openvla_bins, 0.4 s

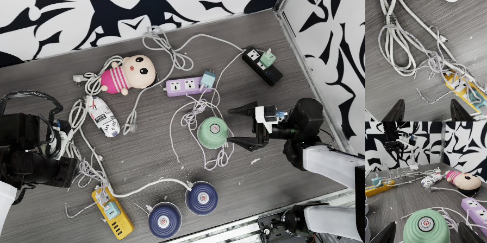R 134 10 650, -100 -7 7, 9 -94 33, 75. L -306 126 614, -3 24 97, 98 17 -2, 56. Camera 772, 1 -31 -95

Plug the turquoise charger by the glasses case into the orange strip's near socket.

128 128 128 128 128 128 215 126 118 135 120 124 122 159
